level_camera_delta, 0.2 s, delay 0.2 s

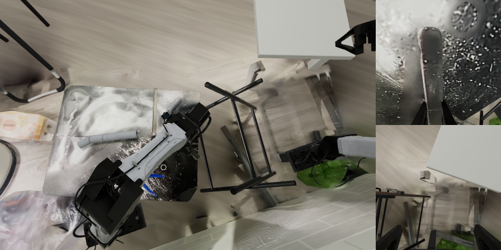R 448 429 340, -16 88 45, 95 1 32, 95. L -15 736 108, -1 100 -1, 78 1 63, 20. Camera 749, 0 97 23, 100 0 0

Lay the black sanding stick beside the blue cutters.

R500500500 L501472501500501500493
